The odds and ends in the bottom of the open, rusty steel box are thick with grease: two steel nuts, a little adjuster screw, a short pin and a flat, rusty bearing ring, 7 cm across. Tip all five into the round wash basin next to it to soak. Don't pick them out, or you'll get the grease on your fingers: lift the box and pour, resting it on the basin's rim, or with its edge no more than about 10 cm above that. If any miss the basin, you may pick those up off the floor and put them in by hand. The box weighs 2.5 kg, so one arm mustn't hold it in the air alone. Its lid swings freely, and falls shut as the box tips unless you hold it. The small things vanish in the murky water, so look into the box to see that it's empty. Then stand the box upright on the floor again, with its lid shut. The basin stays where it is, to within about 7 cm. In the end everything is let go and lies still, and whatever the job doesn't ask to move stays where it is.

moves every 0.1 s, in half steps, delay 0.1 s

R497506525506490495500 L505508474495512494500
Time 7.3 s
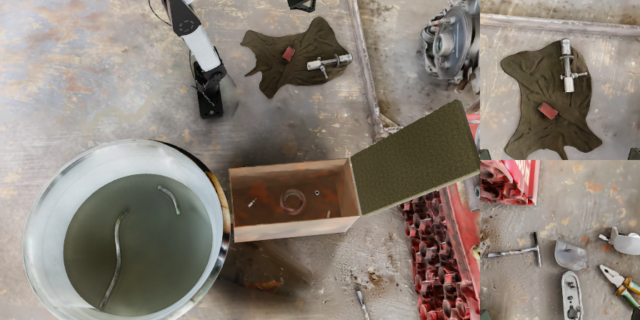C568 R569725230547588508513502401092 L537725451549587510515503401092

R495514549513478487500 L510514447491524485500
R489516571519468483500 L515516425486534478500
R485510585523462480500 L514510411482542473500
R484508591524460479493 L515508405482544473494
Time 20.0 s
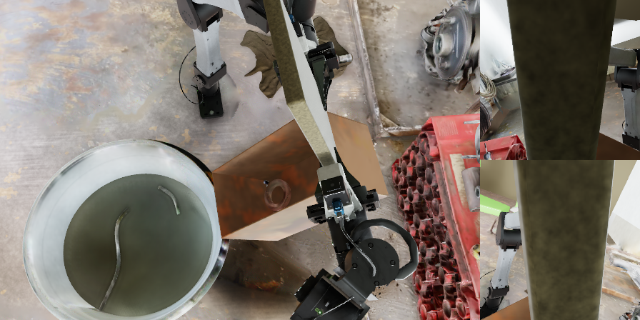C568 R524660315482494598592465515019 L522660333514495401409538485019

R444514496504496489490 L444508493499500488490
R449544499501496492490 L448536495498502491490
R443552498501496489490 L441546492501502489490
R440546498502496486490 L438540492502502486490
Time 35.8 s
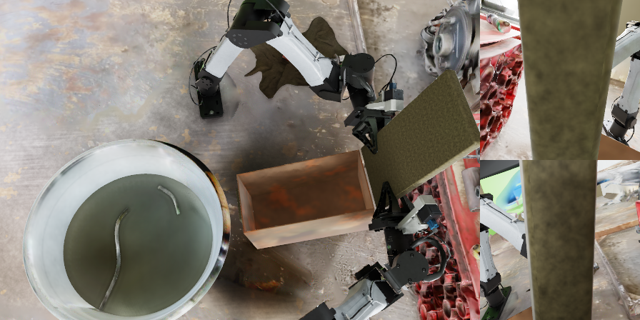C568 R574731328494489599594533510019 L572733346512490401405470491019

R507608500487498533490 L515588503501500534490
R504612499487498523490 L512592503504502525490
R502616499487496513490 L508596504507502515490
R497620500486496505490 L504600505509504508490
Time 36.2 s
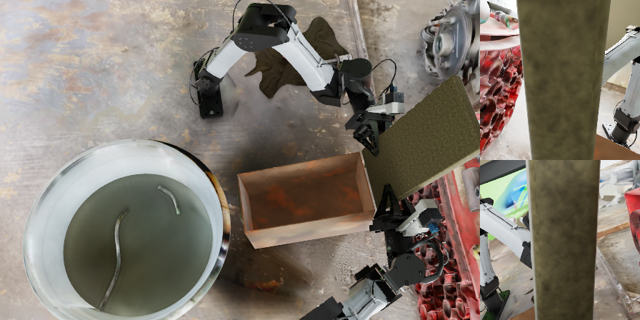C568 R576735328495486599593534509019 L574737346514487402406468490018

R492624499486496501490 L498604504511504504490
R486628498486496498490 L494608502510504500490
R483630498486496495490 L490610503510504497490
R483630498485496497490 L490610503512504499490
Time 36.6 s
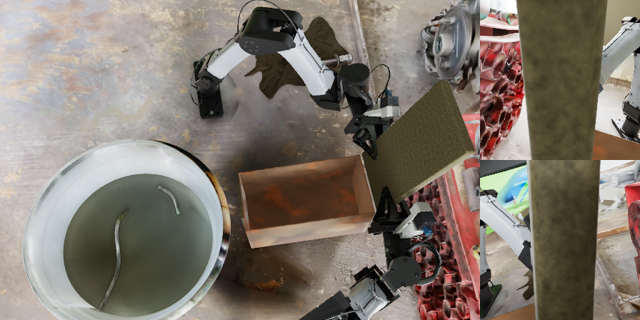C568 R576740328494485599596524510019 L574742346514486402403479489019

R485616497484498502490 L490598503511506504490
R484612495484498502490 L488592501512506506490
R484614495482498503490 L488594501512506506490
R484616495484498505490 L490596503510504507490
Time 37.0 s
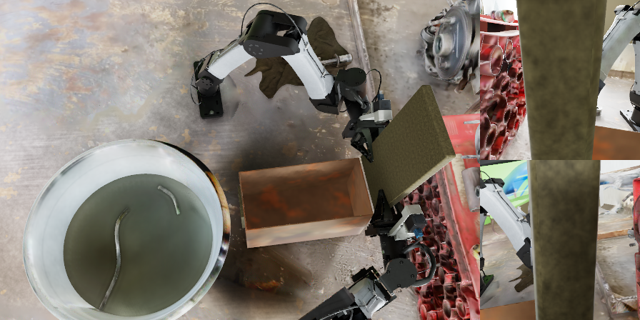C568 R575743328492485599598515510019 L574745346513486402401488489019

R486612495483498508490 L490592503511504511490
R486612495485498509490 L490592503511504511490
R485612494483498508490 L488590504510504510490
R485618494484500505490 L488596504512504509490
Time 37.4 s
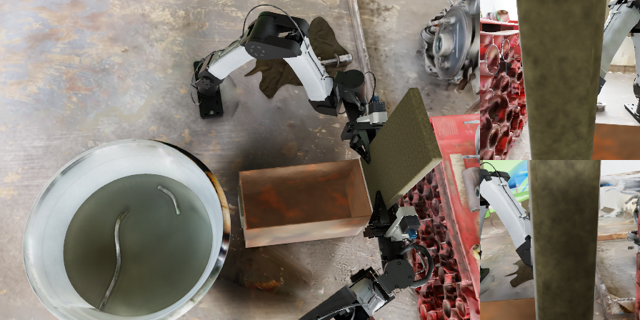C568 R574745328491484598599508511019 L573747346512485402401495489019

R486618495482500509490 L489598506513504513490
R489618496479500516490 L491598505512504519490
R492618496480500520490 L494598505511504524490
R492618496480500523490 L495598506512504526490
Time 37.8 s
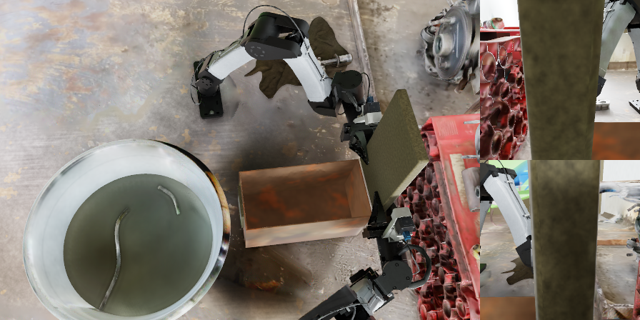C568 R573745328489484598599501511019 L572746346511484402401503488019

R493618498478500524490 L495598506512506529490
R495618496478500524490 L495598506512506529490
R495616496478500524490 L495598506512504529490
R495614496478500524490 L496598505513504530490
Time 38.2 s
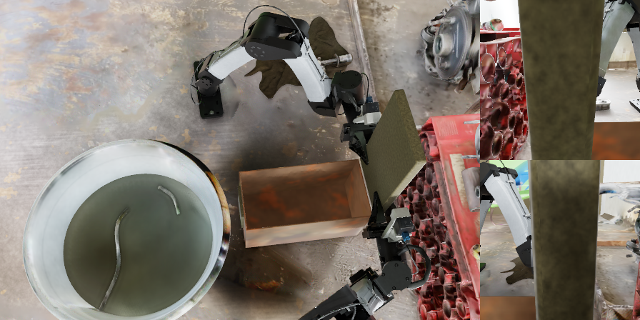C568 R573745328489483598599500511019 L572746346511484402401504488018

R495614496480500526490 L498598507513504530490
R495614496480500526490 L496598508513504530490
R495586496480500526490 L496586508512504531490
R496558498478500527490 L496576508512504531490
R496540495481500512532 L498562504517504525518
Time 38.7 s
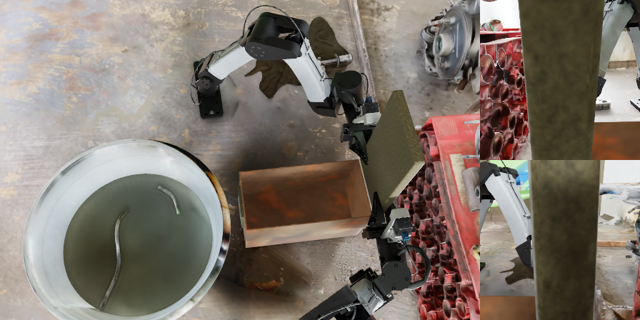C568 R573745328489484598599499511019 L572746346511484402401504488018

R500524493486498495532 L498548501523502517518
R497528470489498496537 L497518500525500503514
R498534446490498503515 L498472501521498481500
R499536423489500511516 L489446506516498465500
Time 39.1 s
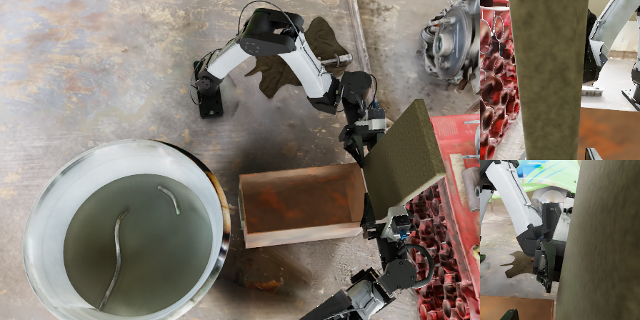C568 R572742326487487598599492512060 L572750345511497401401491489035

R493542409487500520510 L479440509512500453500
R488542426487496523500 L472446506509504455500
R485534431486496528509 L462456504507506454500
R483530429486496531509 L459476499507506457500
